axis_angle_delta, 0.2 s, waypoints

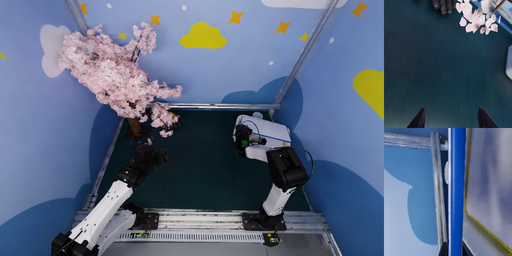R 479 -299 137, 81 -51 -31, -31 9 -95, 7. L 271 199 181, 74 -30 -60, 11 -83 54, 54. Camera -126 55 888, 63 -1 -78, 0 -100 1

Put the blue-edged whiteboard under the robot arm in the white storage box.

right position: -0.3 0.1 -3.5; rotation: 0.36 -0.93 -0.12 0.8; gripper: 0.0
left position: 0.0 0.0 0.0; rotation: -0.16 0.99 -0.02 0.1; gripper: 5.5
